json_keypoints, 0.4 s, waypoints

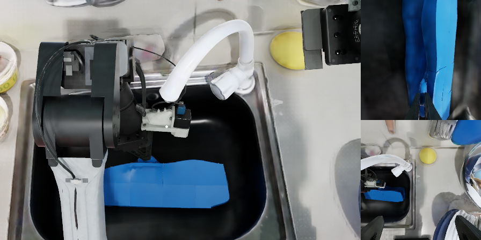R 273 -204 460, 48 -2 -88, -1 -100 1, 92. L 306 72 77, -35 -25 -90, -94 9 34, 8. Camera -74 39 971, 45 -4 -89, -10 -100 0
{"right": {"points": [215.5, -201.7, 565.1, 273.6, -147.6, 459.0, 272.4, -259.8, 460.5]}, "left": {"points": [348.1, 101.8, 185.3, 292.8, 73.1, 81.7, 319.0, 70.5, 72.3]}}

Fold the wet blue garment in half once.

{"right": {"points": [215.5, -201.7, 565.2, 273.7, -147.6, 459.2, 272.5, -259.8, 460.7]}, "left": {"points": [359.9, 107.9, 174.7, 315.7, 81.7, 65.7, 334.8, 80.7, 60.1]}}
